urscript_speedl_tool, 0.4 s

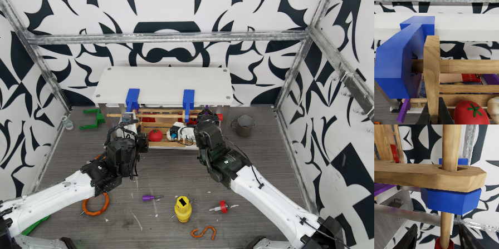R 59 558 483, 1 26 97, 0 -97 26, 54. L -178 608 483, 4 22 98, 100 -1 -4, 8. Camera 889, 0 77 63, 100 1 0

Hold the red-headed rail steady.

speedl(in_tool([0.031, -0.001, 0.000, 0.00, -0.01, 0.01]), a=5) # right
rq_move(106) # right
speedl(in_tool([0.000, 0.000, 0.000, 0.00, 0.00, 0.00]), a=5) # left
rq_move(255) # left
